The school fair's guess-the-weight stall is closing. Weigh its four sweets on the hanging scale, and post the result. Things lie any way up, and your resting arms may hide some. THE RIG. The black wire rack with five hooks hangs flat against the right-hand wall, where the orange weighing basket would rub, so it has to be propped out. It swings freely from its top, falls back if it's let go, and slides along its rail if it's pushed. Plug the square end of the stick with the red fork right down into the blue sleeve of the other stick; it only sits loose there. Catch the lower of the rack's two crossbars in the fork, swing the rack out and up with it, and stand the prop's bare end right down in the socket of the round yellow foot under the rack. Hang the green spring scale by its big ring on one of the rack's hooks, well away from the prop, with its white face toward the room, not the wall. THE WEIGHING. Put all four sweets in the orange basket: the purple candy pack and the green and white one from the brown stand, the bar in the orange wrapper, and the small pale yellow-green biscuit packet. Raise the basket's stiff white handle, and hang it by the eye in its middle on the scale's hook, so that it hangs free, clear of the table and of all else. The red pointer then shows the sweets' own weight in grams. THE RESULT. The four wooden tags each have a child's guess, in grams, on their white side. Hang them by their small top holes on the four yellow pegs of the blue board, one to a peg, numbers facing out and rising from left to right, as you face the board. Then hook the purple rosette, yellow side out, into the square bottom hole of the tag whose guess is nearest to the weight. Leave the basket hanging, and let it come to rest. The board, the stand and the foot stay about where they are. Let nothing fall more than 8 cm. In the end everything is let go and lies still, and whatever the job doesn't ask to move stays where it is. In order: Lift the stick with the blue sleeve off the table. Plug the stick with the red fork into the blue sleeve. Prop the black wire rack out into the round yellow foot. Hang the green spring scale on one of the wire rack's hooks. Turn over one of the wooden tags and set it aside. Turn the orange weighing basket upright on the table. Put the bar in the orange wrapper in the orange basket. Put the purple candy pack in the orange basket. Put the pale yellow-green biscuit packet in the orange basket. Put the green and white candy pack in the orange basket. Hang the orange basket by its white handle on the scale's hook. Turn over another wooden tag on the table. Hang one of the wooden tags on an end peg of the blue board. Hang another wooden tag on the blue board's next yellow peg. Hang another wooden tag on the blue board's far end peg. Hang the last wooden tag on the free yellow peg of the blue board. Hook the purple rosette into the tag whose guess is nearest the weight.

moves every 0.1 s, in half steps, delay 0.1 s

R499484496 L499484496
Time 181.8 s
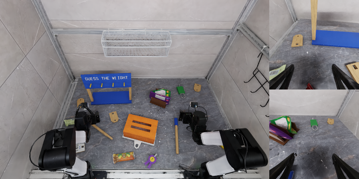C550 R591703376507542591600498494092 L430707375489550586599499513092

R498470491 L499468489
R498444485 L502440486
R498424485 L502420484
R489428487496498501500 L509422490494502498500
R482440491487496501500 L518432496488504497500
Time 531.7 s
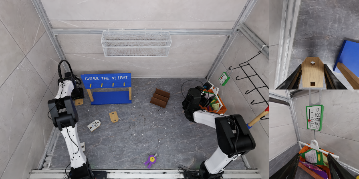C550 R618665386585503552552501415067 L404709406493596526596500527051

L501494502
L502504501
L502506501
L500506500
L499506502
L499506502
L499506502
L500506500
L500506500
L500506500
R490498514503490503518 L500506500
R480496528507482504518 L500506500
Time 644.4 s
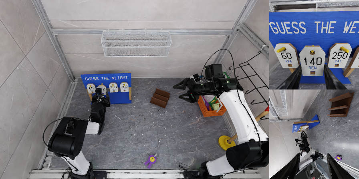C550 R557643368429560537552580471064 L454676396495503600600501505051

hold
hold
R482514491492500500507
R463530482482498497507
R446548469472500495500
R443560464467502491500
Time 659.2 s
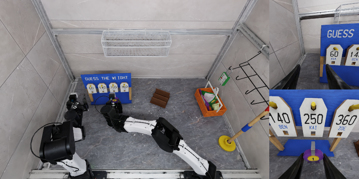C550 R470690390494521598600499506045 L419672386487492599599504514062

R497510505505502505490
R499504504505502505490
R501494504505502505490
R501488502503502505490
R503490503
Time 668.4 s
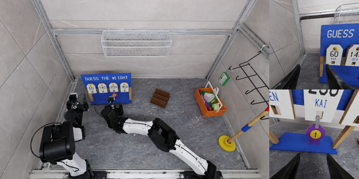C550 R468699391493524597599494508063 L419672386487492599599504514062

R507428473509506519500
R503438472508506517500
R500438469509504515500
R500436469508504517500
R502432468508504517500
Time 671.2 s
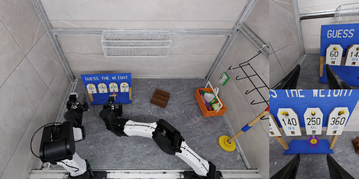C550 R469687384494518598600503505063 L419672386487492599599504514062

R500510500
R499506502
hold
hold
hold
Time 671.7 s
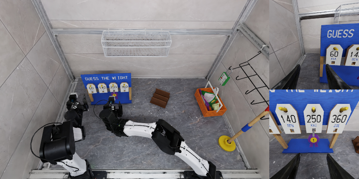C550 R469689384495519598600502505063 L419672386487492599599504514062

R498496499
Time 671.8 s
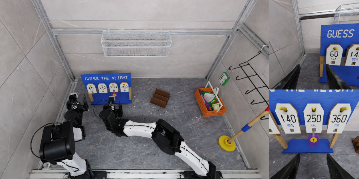C550 R469689384495519598600502505063 L419672386487492599599504514062

done
